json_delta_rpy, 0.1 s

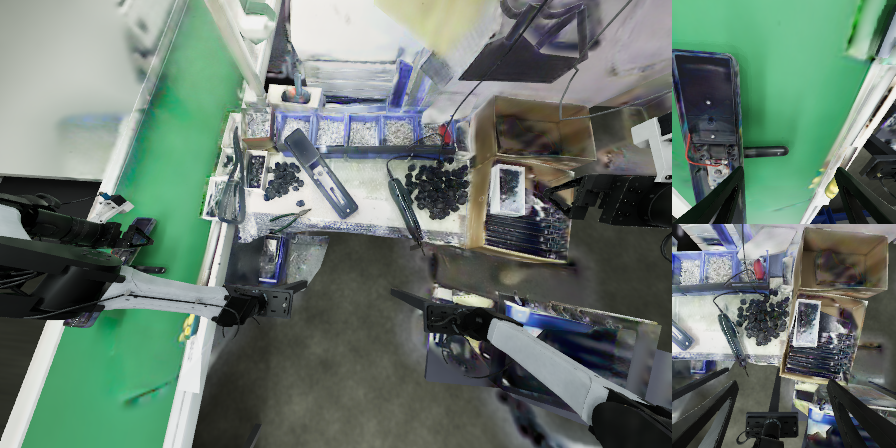R 280 -352 321, 49 1 -87, 1 -100 0, 95. L 149 675 105, -9 -11 -99, 8 -99 11, 94. Camera 122 55 642, 23 5 -97, 8 -100 -3

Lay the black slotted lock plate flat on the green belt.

{"left": {"position": {"x": 5.7, "y": -13.6, "z": -0.2}, "rotation": {"roll": -0.2, "pitch": -0.5, "yaw": 0.9}, "grip": 1.00}}
